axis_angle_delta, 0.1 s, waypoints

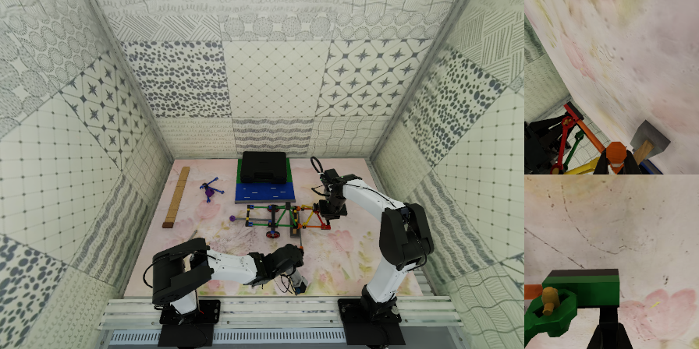R 326 -222 79, 2 0 -100, -6 -100 0, 10. L 179 -86 81, 49 -65 -59, 3 68 -73, 12. Camera -99 53 877, 64 0 -77, -1 -100 -1

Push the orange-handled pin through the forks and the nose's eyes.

right position: -0.1 -0.1 0.0; rotation: -0.39 0.81 0.43 0.4; gripper: 0.0
left position: 1.5 -0.3 0.7; rotation: -0.03 -0.06 1.00 0.7; gripper: 0.0
